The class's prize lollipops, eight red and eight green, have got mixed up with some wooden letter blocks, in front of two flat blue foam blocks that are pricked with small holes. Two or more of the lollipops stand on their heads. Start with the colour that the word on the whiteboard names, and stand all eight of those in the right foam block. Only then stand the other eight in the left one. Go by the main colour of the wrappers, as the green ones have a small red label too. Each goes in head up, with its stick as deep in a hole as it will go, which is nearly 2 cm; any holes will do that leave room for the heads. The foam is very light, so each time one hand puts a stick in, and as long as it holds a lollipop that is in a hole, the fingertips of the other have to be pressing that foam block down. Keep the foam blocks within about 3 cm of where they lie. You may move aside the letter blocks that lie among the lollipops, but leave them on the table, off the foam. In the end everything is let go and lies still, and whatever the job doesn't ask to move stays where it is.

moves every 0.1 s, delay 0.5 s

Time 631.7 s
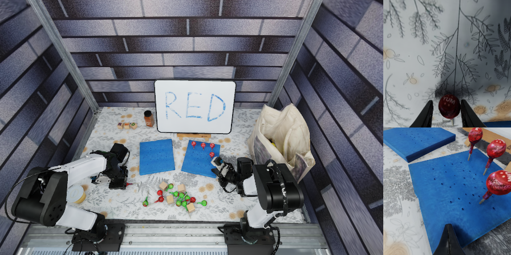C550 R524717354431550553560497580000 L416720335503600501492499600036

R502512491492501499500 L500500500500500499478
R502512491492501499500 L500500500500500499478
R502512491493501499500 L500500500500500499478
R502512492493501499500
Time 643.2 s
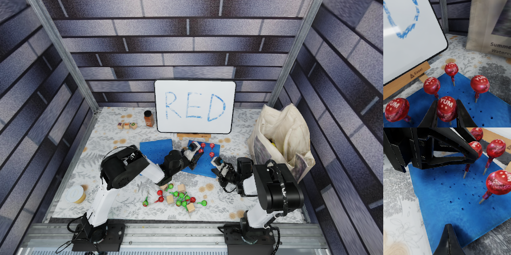C550 R524717354431550553560497580000 L510706373575520563563511423024

R502512491493501498500 L498504499
R502512492493501498500 L499504499
R502512492492501498500 L499504499
R502512492492501499500 L499504499
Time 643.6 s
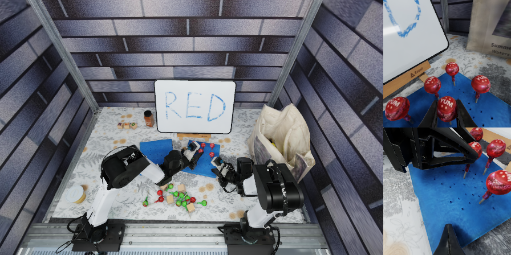C550 R524717354431550553560497580000 L510706373574520564563509423024

R502512492492502499500 L499504499
R502512491492502499500 L499504499
R502512491492501499500 L499504499
R502512492493501498500 L499504499
R502512492493501498500 L499504499
R502512492492502499500 L499504499
R502512492493502499500 L499503499
R502512492493501499500 L499503500
R502512492493501498500 L499503500500500502514
R502512491493501498500 L500503500500500502513
R502512492492502499500 L500503500499500501510
R502512491492502499500 L503493502
R502512492493502498500 L504486504504500496500
R502512492493501498500 L504485504504500496500
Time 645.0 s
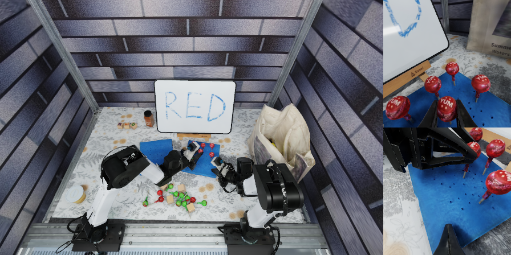C550 R524717354431550553559497580000 L510706373574520564563509423024

R502512492493501498500 L501483500504500496500
R502512492492502499500 L497481497504500496500
R502512492492502499500 L488476488503500497500
R502512492492502498500 L479470480501500498500
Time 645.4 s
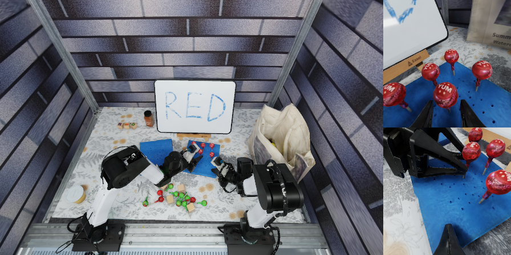C550 R524717354431550553559497580000 L508711372573526563563509423036

R502512492493501498500 L475464474498500502494
R502512492493501498500 L476463473495501505494
R502512492492502499500 L476477470490501512486
R502512492492502499500 L475496466485501518489
R502512492492502498500 L472512463481501523492
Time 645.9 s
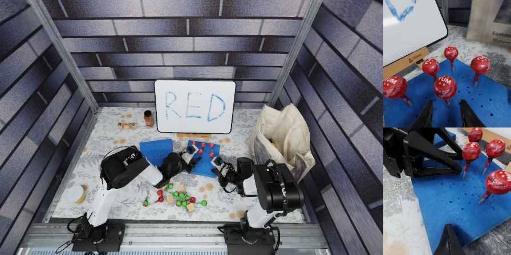C550 R524717354431550553559497580000 L506711370573527563563509423036

R502512492493501498500 L470521459478501525500
R502512491493501498500 L467524457477500527500
R502512491492502498500 L465522457477500527500
R502512492492502499500 L466516458478499526500
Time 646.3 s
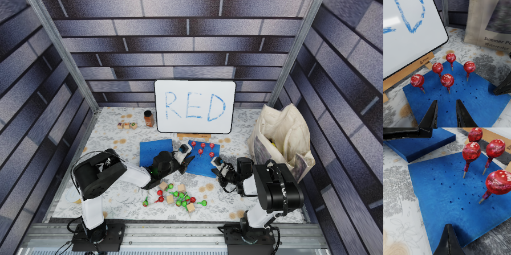C550 R524717354431550553559497580000 L498699363572532562563509423022

R502512492492501499500 L467510459479499525500
R502512492493501498500 L467507459479499524500
R502512492493502498500 L465507458479499524500
R502512492492502499500 L463506457479499525500
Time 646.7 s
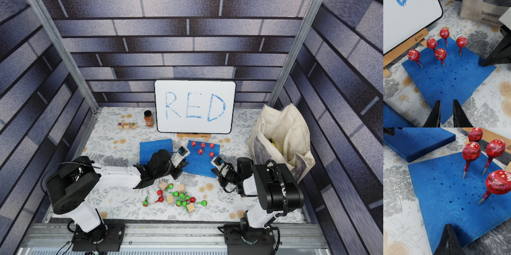C550 R524717354431550553559497580000 L490701353563557553559509420017

R502512492492501499500 L462504456480499525500
R502512492493501498500 L461502456480499525500
R502512492493502498500 L460502456480498525500
R502512492493502499500 L460503457480498524500
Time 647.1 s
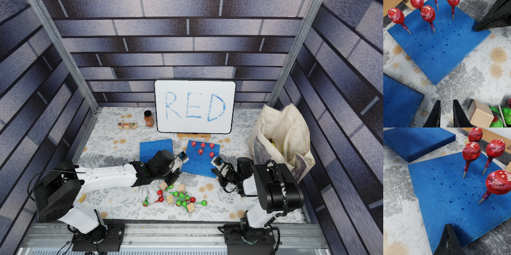C550 R524717354431550553559497580000 L483704343548579539557507418017

R502512492492502499500 L462504459481499523500
R502512492493501498500 L467505465484499520500
R502512492493501498500 L472502468486499518500
R502512492492502499500 L477499472488499515500
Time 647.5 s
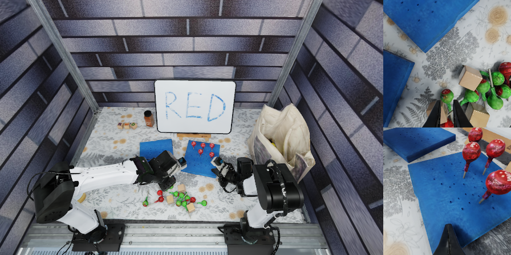C550 R524717354431550553559497580000 L475706333529593523555504417017

R502512492493502499500 L480498476489499513500
R502512492492501499500 L482498478491499511500
R502512492493501498500 L483497480492499510500
R502512492493501498500 L487496483493499508500
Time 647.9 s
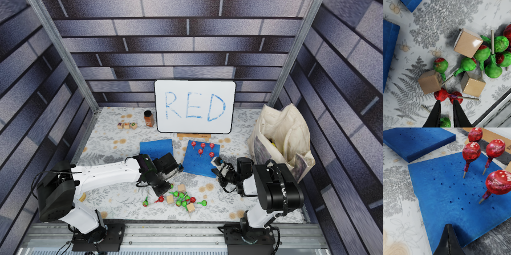C550 R524717354431550553559497580000 L466707325510599509555503416017

R502512492492502499500 L488496484494499507500
R502512492492502499500 L488496485494499507500
R502512491492501499500 L487496484493499508500
R502512492493501498500 L488496485494499508500
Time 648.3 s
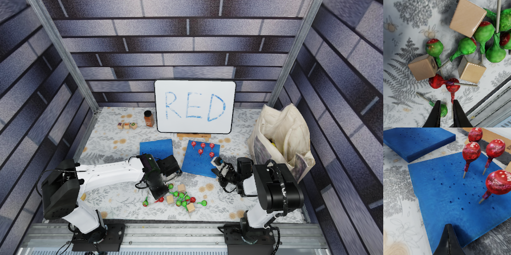C550 R524717354431550553559497580000 L463708320500600502554501416017

R502512492493501498500 L490496487495499506500
R502512492492502499500 L492496489496499505500
R502512491492502499500 L493495490497499504500
R502512492493502499500 L493495491497499504500
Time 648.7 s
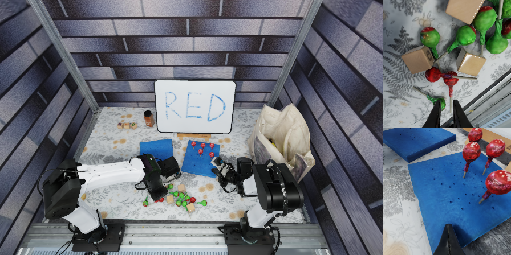C550 R524717354431550553559497580000 L461708318496600498554500416017

R502512492493501498500 L493495491497499504500
R502512492493501498500 L494496492498499503500
R502512492493501498500 L495497495
R502512492492501499500 L497498497
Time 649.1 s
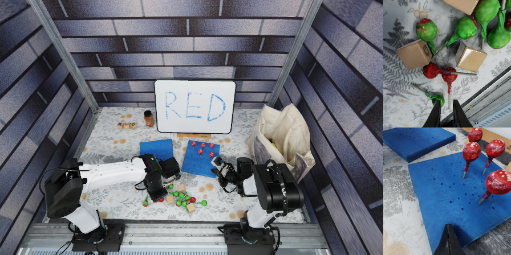C550 R524717354431550553559497580000 L460709317494600496554500416017

R502512492492502499500 L499498499
R502512492492502499500
R502512492492502498500
R502512491493501498500
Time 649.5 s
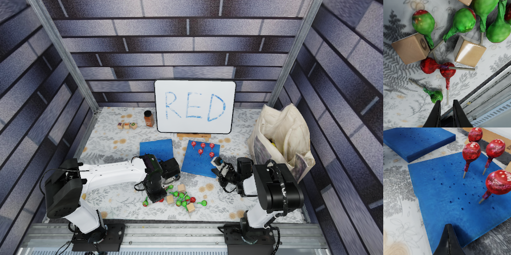C550 R524717354431550553559497580000 L459708315491599494555500416017

R502512491493501498500
R502512492492502499500
R502512492492502499500
R502512492493502498500
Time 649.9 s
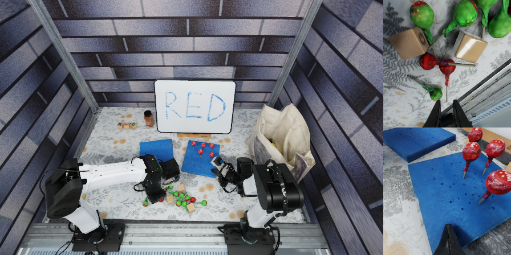C550 R524717354431550553559497580000 L458708315490599493555500417017

R502512491493501498500
R502512492493501498500
R502512492492502499500
R502512492492502499500
R502512492492501499500
R502512492493501498500 L500510500499500501500
R502512492493501498500 L500518500
R502512492492501499500 L499520499499500502500
R502512492492502499500 L496525497498500504504
R502512492492501498500 L494526496497500505500
R502512491492501499500 L493525496497500504500
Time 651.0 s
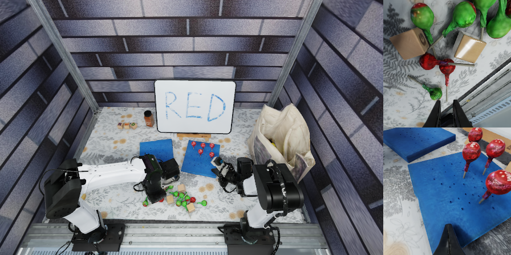C550 R524717354431550553559497580000 L458707315490599493555500417017

R502512492492502499500 L492523496498500504500
R502512492493501499500 L493521496498500503500
R502512492493502499500 L493520496498500504500
R502512491493502498500 L493520496498500504500
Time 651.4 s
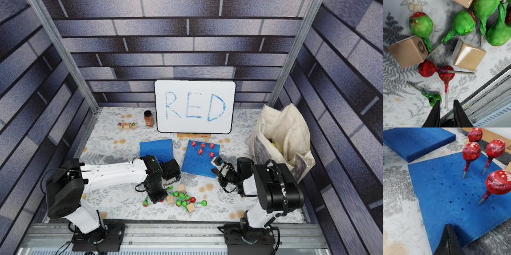C550 R524717354431550553559497580000 L460710315492600494555500417019

R502512491493501499500 L492520496497500504500
R502512492493501498500 L491518496497500504500
R502512492492502499500 L491515496497500504500
R502512492492502499500 L491513496498500504500
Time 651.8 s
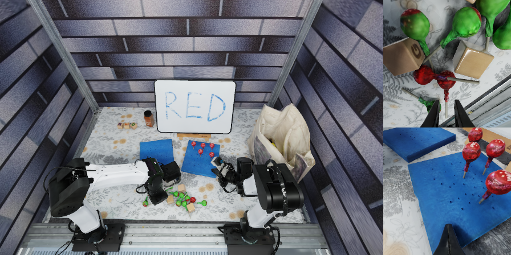C550 R524717354431550553559497580000 L459714315492600494555500417021

R502512492493501499500 L491512496497500504500
R502512491493501498500 L490512495497500505500
R502512492493501498500 L492510496498500504500
R502512491492502499500 L495506497
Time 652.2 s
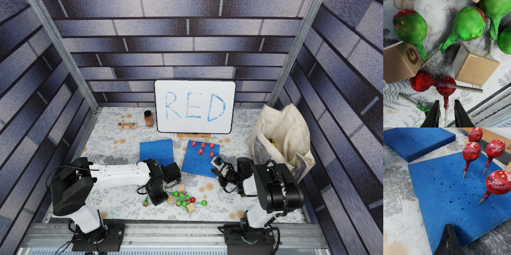C550 R524717354431550553559497580000 L460716315492600494555500417021

R502512492492502499500 L498502500500500501480
R502512491492501499500 L500500501500500500480
R502512492493501498500 L500500501500500500494
R502512492493501498500
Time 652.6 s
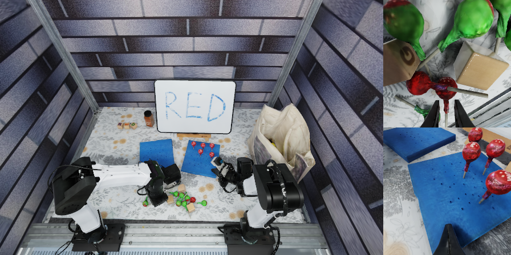C550 R524717354431550553559497580000 L458718314490599493555500417021

R502512491492501499500
R502512492492502499500
R502512492493501499500
R502512492493501499500
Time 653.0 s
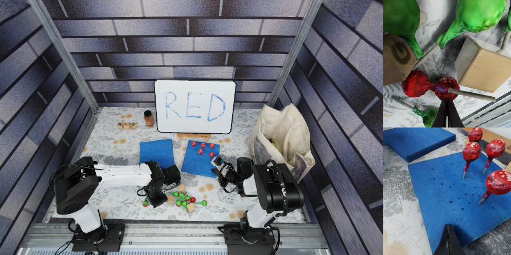C550 R524717354431550553559497580000 L457719314489599492555500417005

R502512492492502498500
R502512492492501498500
R502512492493502499500
R502512491492502499500
R502512492493501499500
R502512491493501498500
R502512492493501498500
R502512492493502499500
R502512492493502499500
R502512491493501499500
R502512492493501498500
R502512492492501498500 L500494500
R502512492492502499500 L500488500
R502512492492502499500 L500472498501500499497
R502512491493501499500 L499456496501501498497
R502512492493501498500 L496451486504502493497
R502512492493501498500 L492452476507504489497
R502512491492502499500 L487479469508505488497
R502512492492502499500 L484506470506504490496
R502512491492502499500 L487519479504501493497
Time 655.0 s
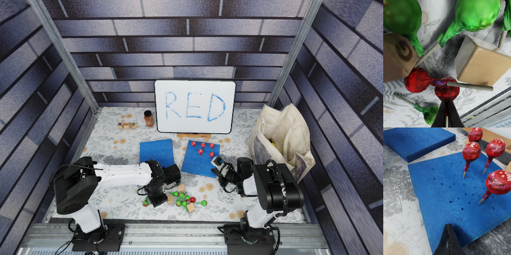C550 R524717354431550553559497580000 L458717314488599492555500417005

R502512492493501498500 L498521492504499494496
R502512492493501498500 L508516500505498492496
R502512492493501498500 L509514503505498492496
R502512492492502499500 L507513503504498493496
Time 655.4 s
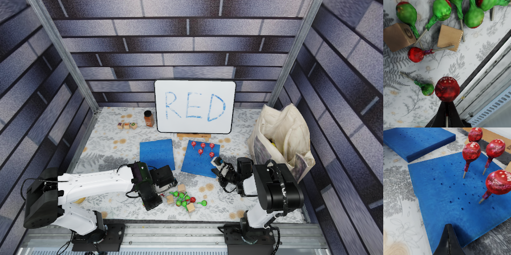C550 R524717354431550553559497580000 L456705307499600498549499413005

R502512492492502499500 L506511503504499495497
R502512491492502499500 L506509503503499496496
R502512492493501498500 L505508503503499497496
R502512492493501498500 L503509502503499497496
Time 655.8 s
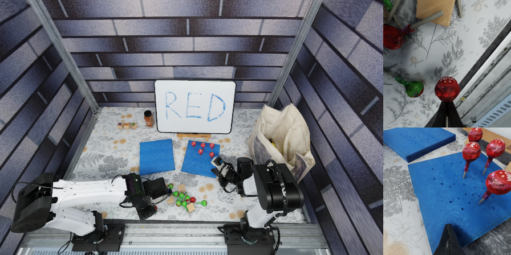C550 R524717354431550553559497580000 L452713302501600499548499412005

R502512492493501498500 L502507502502499497497
R502512492493502499500 L502506502502499498497
R502512491492502499500 L503505502502499498496
R502512492493501499500 L502504502502499498496
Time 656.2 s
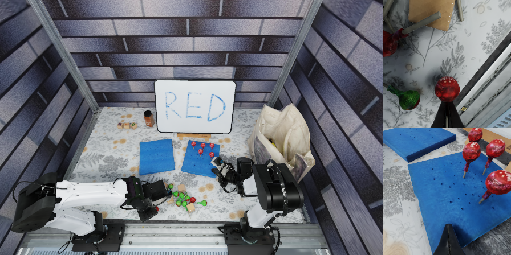C550 R524717354431550553559497580000 L453717302503600500548499412005

R502512492493501498500 L500503501
R502512492493501498500
R502512492492502499500
R502512492492502499500 L500500501502499499532
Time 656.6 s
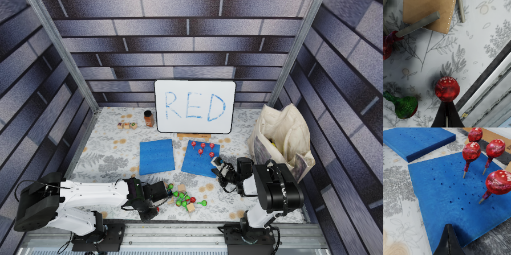C550 R524717354431550553559497580000 L453719303504600501548499412005

R502512492493502499500 L500500501502499499532
R502512491493501498500 L500499501502499499521
R502512492493501498500
R502512492493501498500 L501498501
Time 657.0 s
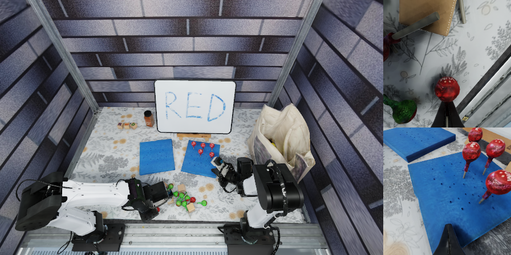C550 R524717354431550553559497580000 L454720303505600501548499412005

R502512492492502499500 L502498501
R502512492492502499500 L501498500
R502512492492501498500
R502512492493501498500
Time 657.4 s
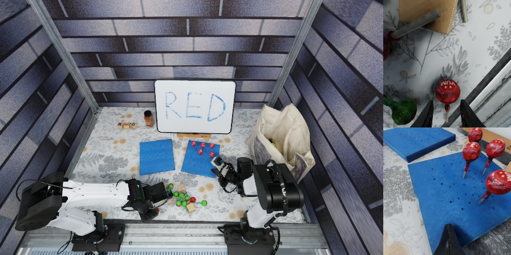C550 R524717354431550553559497580000 L453720303504600502548500413035

R502512491492501499500
R502512491493502499500
R502512491493501498500
R502512492493501499500
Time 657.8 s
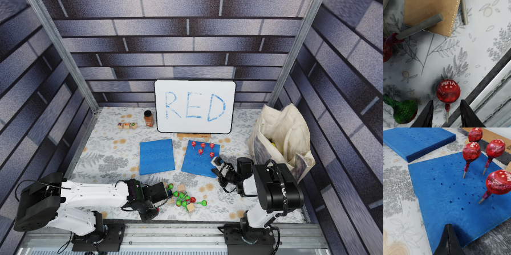C550 R524717354431550553559497580000 L454720303506600503549500413035

R502512492492502499500
R502512492493501499500
R502512492493501498500
R502512492492502498500
R502512492492502499500
R502512491492502499500
R502512492493501498500 L499496500
R502512492493501498500 L499491500
R502512492493501499500 L502481501
R502512491492501499500 L507473503499500501500
R502512492493502499500 L514470506498500503500
R502512491492501499500 L517473508496500505500
R502512491492501499500 L511485506495500507500
R502512492492502499500 L505495504495500508500
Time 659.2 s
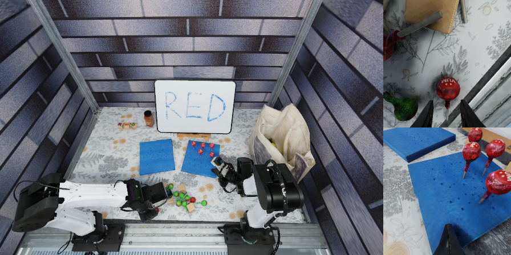C550 R524717354431550553560497580000 L453719303505600503549500413035

R502512491492502499500 L501499502495500507500
R502512491492501499500 L501499502496500505500
R502512492493501498500 L502499503497500502500
R502512492493501498500 L502499502
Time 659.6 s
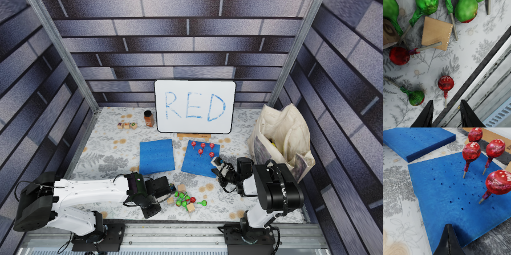C550 R524717354431550553560497580000 L458710305505600503549500413035

R502512491492502499500 L502499502
R502512492492502499500 L503499502
R502512492492501499500 L503499502
R502512491493501498500 L503499502
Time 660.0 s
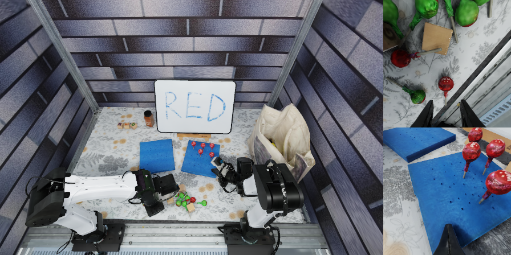C550 R524717354431550553560497580000 L459709305498600500549501413035

R502512491493501498500
R502512492492502499500
R502512492492502499500
R502512492493501499500
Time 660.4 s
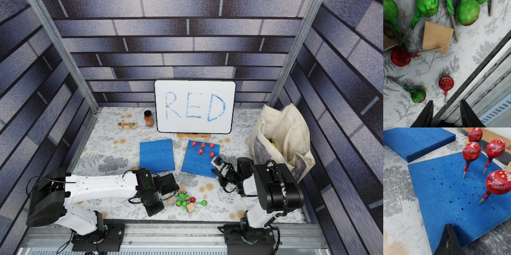C550 R524717354431550553560497580000 L459709305498600499549500413035

R502512491493501498500
R502512492493501498500
R502512492492502499500
R502512492492502499500 L499510500501501500500
